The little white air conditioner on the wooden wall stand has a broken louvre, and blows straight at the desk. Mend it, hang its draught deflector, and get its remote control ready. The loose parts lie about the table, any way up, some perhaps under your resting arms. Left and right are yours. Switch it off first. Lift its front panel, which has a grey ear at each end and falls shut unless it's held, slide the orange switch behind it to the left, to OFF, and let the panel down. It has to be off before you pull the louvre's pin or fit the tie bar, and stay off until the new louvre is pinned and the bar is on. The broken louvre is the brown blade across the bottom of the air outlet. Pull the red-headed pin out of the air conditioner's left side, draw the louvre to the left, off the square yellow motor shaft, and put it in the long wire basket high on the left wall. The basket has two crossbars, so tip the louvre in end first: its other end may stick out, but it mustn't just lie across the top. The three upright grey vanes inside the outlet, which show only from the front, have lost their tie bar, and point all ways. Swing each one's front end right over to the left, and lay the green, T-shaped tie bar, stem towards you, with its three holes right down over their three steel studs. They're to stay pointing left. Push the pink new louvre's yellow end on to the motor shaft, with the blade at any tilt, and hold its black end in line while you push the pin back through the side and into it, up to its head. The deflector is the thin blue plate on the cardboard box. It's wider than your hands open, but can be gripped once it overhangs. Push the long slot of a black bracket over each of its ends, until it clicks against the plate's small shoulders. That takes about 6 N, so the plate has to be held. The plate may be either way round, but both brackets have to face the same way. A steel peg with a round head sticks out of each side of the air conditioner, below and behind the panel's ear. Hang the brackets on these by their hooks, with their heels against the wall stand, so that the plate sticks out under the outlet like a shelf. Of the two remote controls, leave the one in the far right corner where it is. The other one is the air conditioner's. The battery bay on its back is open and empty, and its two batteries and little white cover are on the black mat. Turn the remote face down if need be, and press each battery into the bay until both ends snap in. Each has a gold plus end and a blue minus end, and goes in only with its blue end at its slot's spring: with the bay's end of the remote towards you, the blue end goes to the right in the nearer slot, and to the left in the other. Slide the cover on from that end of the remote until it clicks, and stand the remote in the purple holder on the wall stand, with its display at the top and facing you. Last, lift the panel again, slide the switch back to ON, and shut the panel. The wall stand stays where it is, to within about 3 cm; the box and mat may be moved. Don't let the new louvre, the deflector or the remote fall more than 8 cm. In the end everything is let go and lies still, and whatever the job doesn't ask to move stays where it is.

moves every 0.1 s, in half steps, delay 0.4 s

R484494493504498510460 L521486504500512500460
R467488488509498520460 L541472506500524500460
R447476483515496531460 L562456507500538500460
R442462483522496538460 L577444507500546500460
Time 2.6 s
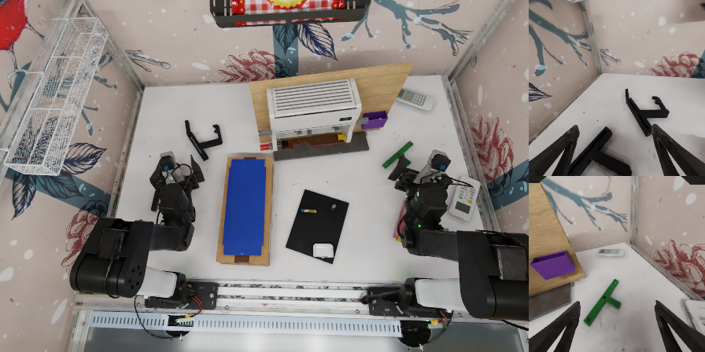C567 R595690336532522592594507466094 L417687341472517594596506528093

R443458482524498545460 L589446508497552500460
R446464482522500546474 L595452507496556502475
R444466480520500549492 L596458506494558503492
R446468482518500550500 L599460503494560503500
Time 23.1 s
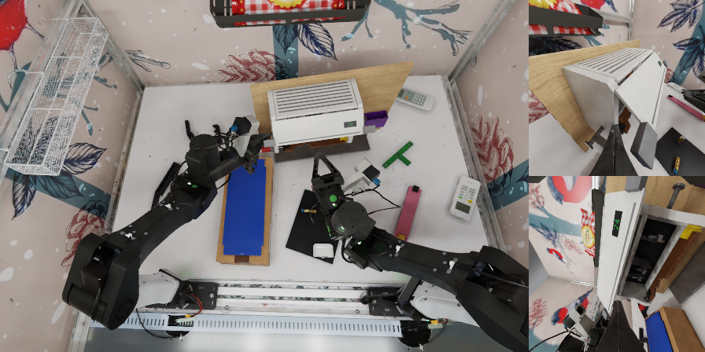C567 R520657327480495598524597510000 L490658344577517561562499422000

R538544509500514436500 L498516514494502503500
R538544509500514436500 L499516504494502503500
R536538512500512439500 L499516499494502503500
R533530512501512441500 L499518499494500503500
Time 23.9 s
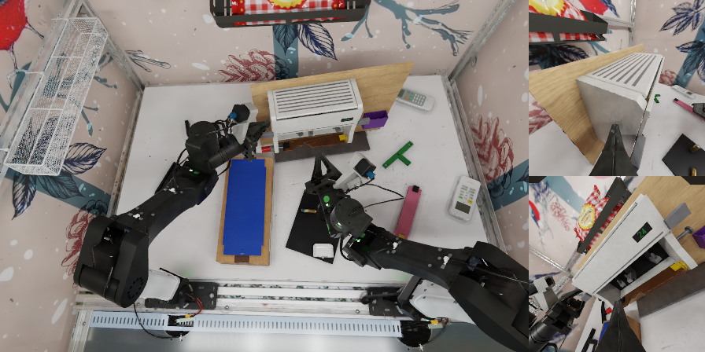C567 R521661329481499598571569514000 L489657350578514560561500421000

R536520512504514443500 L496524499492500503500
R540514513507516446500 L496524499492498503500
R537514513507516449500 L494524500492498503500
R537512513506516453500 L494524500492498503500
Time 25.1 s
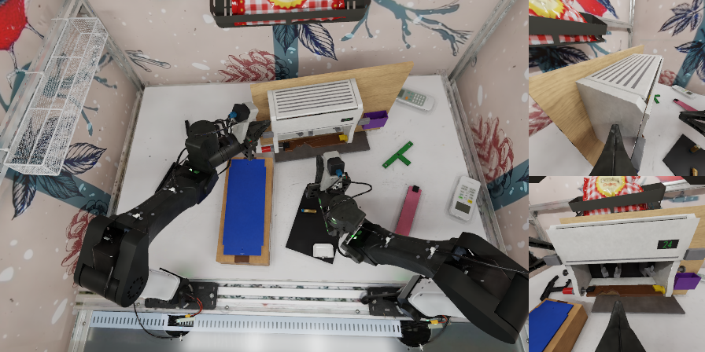C567 R521669331482505598598505518000 L489656351579514560561501421000

R531498508501514501500 L496510499494496500500
R531494508502514504500 L496512499494498500500
R531494508502514504500 L496512499
R531494508502514504500 L497512497
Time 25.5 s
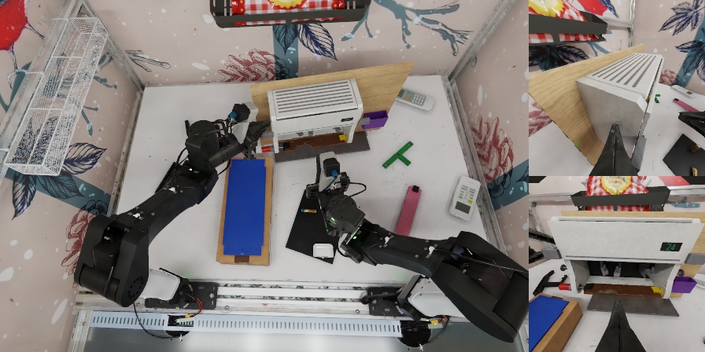C567 R521670331482506598598498518000 L489657351579514560561501421000

R533496506502514504500 L496512499
R533496506502514504500 L497512497
R533496506502514504500 L496512499
R533496506502514504500 L496512499
R533496506502514504500 L496512499
R530496506502512504500 L497512497
R524496504502510504500 L497512497
R514496500502506504500 L497512497
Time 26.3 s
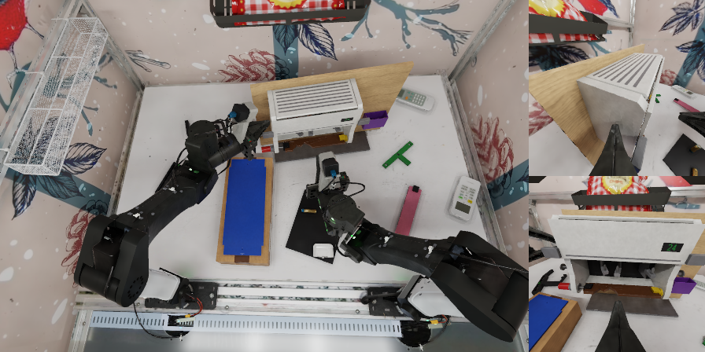C567 R521669331483505598598498518000 L489657351578514560561501421000

R510496498502504504500 L497512497
R508496497 L497512497
R508496497 L497512497
R507496498 L497510497
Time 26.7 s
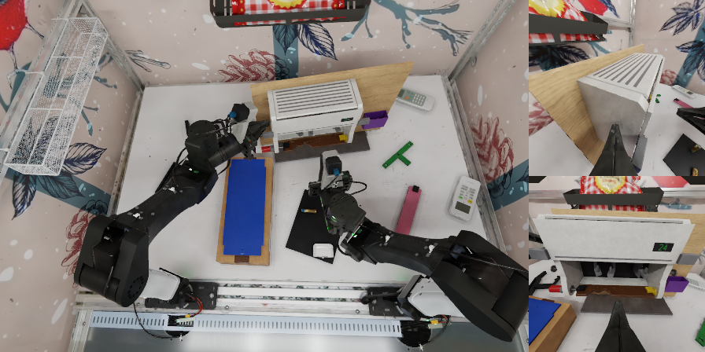C567 R524669333487505599599497513000 L489657351578514560561501421000

R507496498 L497508497
R506496497 L499506499
R507496498
R506496497 L499504499
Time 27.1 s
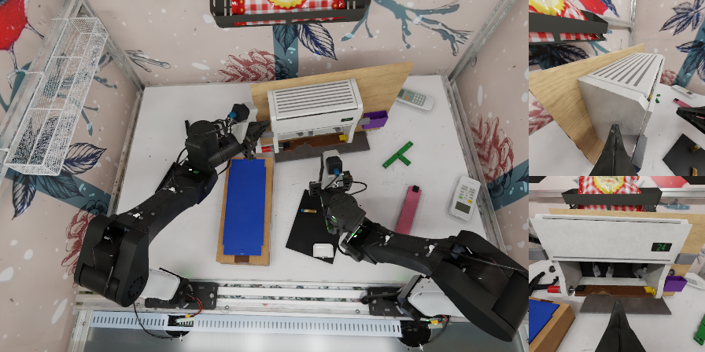C567 R524669333487505599599497513000 L489657351578515560561500421000

R507496498 L500504497
R507496498
R506496497
R506496497
R506496497
R489500520499500504500 L478502479
R470502543494500503500 L455502460496500502500
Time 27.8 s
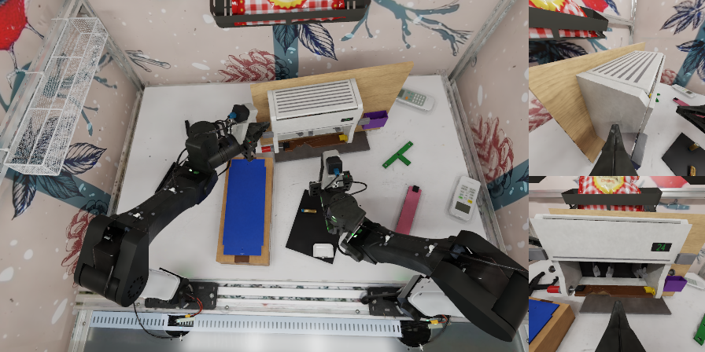C567 R524669333488505599599497513000 L489658350578515560561499421000

R459502563492500503500 L443496443491498497500
R454506569490498502500 L446478438491500492500
R468514560489496500500 L463484434483500483500
R476520554490496499500 L472504437471498478500
R483520547491496497500 L479520441461494474500
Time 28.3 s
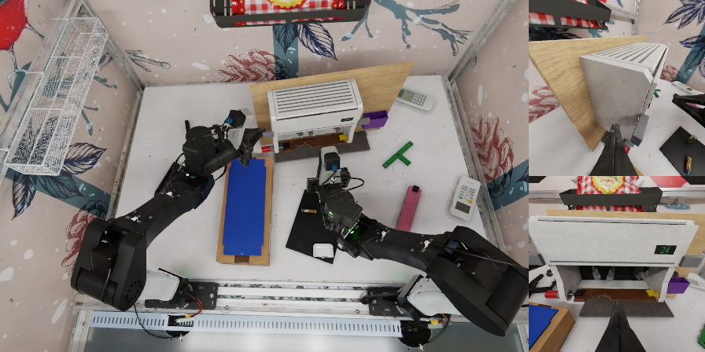C567 R521668338489505599599499511000 L482662347576520562564496423000

R484518543493496496500 L479522447458490471500
R480514530494494497500 L482516452458490469500
R479516522494496497500 L482512458460488467500
R471518511494498497500 L485512464460486467500
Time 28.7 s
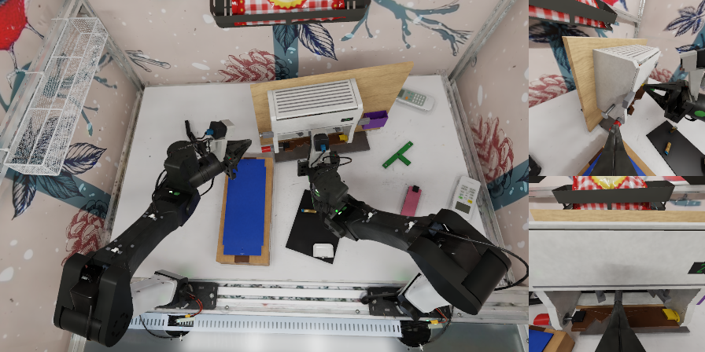C567 R518668348490507599600500510000 L476663337576521562565482427000

R459520502493498496500 L486512468460486467500
R450522500493498496500 L488510475460486467500
R445524494493498496500 L490508479459484464500
R443522493491498497500 L494504483461484466500
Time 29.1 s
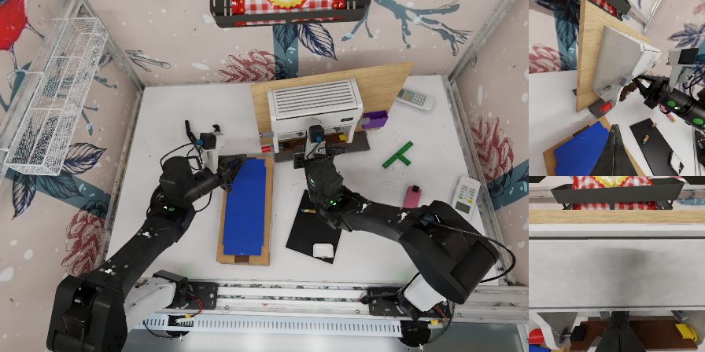C567 R515667352489506599599501511000 L473667330575523562565457437000

R436522492491494497500 L497500486462486464500
R435522493491492497500 L498498490464486463500
R436524495493490496500 L501500493464486463500
R452522496493492496500 L503500497464484463500
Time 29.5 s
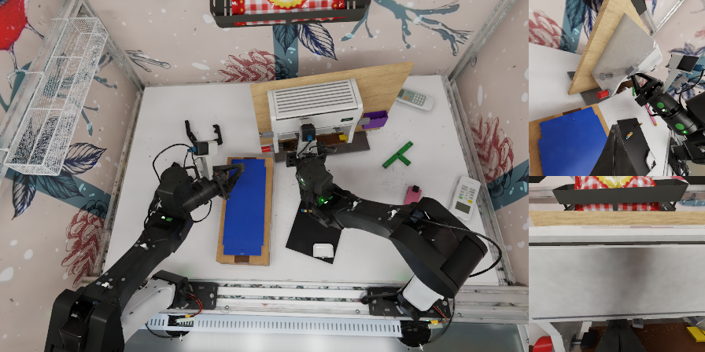C567 R510667352493506600600501507000 L471670325574524563560435454000

R466522495493494496500 L504494504467484463500
R474522495493494496500 L504490510468484461500
R476522494493494496500 L509492511468484461500
R484522482494494497500 L512496514468484461500
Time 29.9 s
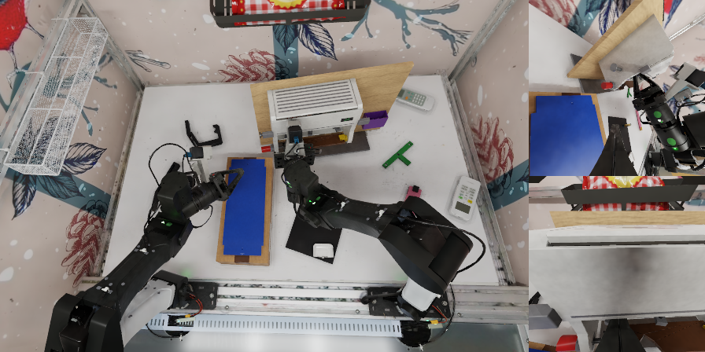C567 R502667351491506599600501509000 L470673324573526563552418475000

R492520470494494497500 L513498515468486461500
R506522459494496497500 L512496520471486461500
R519520451496496499500 L512494520474486464500
R521516454496496499500 L512490517481488468500
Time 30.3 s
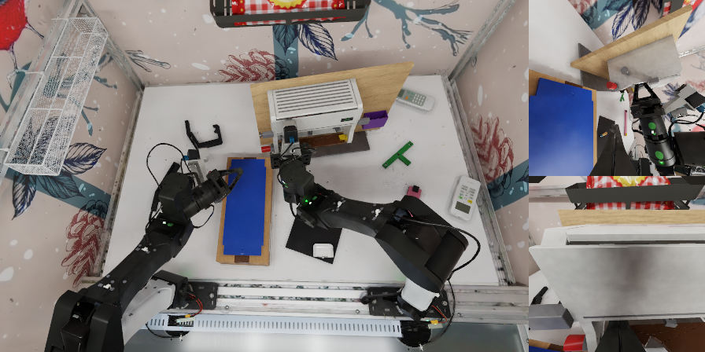C567 R501667351491507599600501509000 L470674325571526565538407496000

R526500470 L513486515488492475500
R528488482 L513482515492494479500
R528486488 L513482512497496483500
R525490491 L513480512498496484500
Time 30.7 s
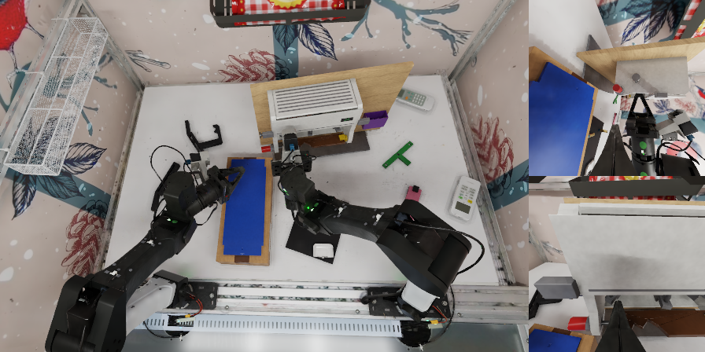C567 R502672345489510599599497511000 L471677327570527566522404516000

R524492492 L512476514502498486500
R524494492500498503500 L512476514501498487500
R524494492 L512476514503498489500
R518492492 L513474512504498490500
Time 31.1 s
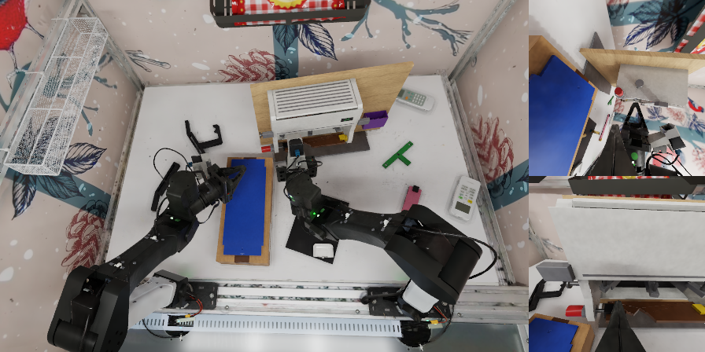C567 R505671343489510599599498511000 L471678329570526567513404524000

R514494494 L513474512507500493500
R508496494 L512472511508502494500
R506496494 L512472511510502496500
R506496494 L512470508511502497500
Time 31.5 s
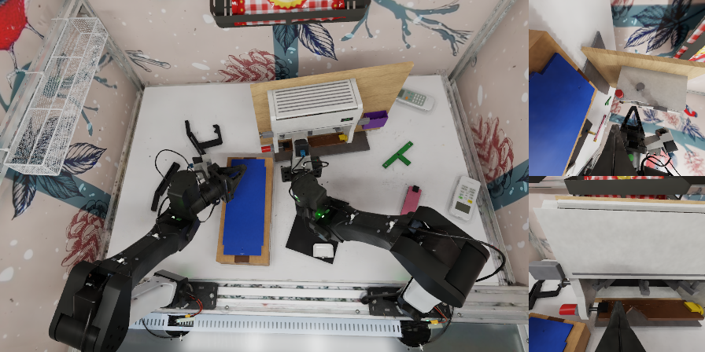C567 R508671343489510599599498511000 L472678330569526568508404528000

R506496494 L510470510511502497500
R506496494 L512472508511502497500
R506496494 L512472508511502497500
R506496494 L512472508511502497500
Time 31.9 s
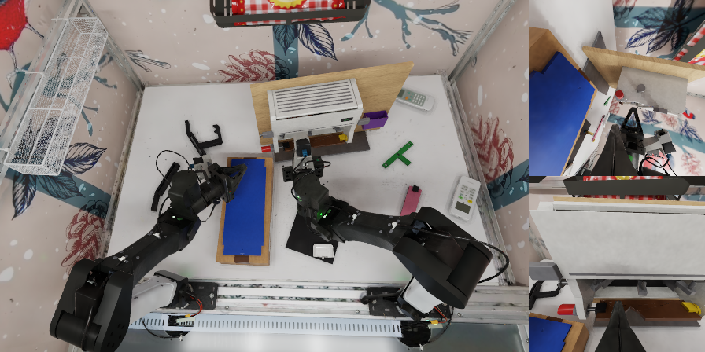C567 R508670343489510599599498511000 L472679330569525568507405529000

R506496494 L512474508511502497500
R504496496 L512474508510502498500
R503496497 L509476508510502498500
L507478507508502497500
L507478507508502497500
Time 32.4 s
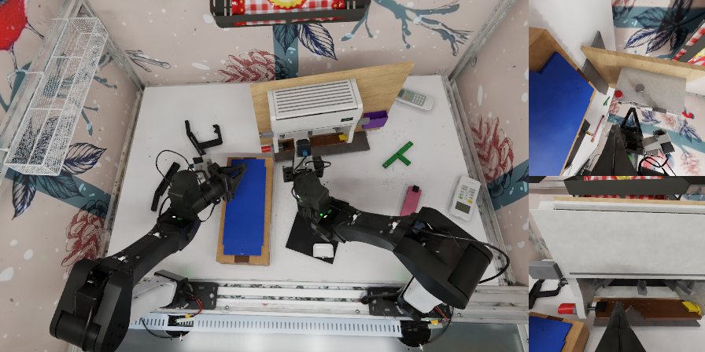C567 R509671343489510599599498512000 L472678330569524568506404528000

L507478507507502498500
L507480507507502498500
L507480507507502498500
L507480507507502498500
